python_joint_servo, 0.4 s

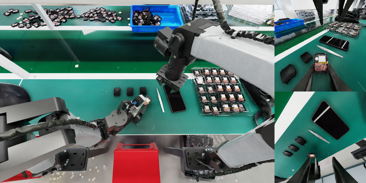R joints 31 106 89 -77 -2 71, 277 -133 132, -8 1 -100, -64 -77 5, 51. L joints -62 112 24 69 -15 -3, 229 -35 57, 65 -69 -31, -74 -68 -3, 36. Camera 57 -2 562, 42 -1 -91, 0 -100 1
right.servo_j([0.544, 1.847, 1.562, -1.351, -0.042, 1.239])
right.gripper.move(0.051)
left.servo_j([-1.090, 1.953, 0.418, 1.213, -0.257, -0.050])
left.gripper.move(0.036)

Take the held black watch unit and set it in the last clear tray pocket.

right.servo_j([0.642, 1.888, 1.627, -1.323, -0.010, 1.422])
right.gripper.move(0.052)
left.servo_j([-1.088, 1.966, 0.508, 1.231, -0.294, -0.059])
left.gripper.move(0.000)
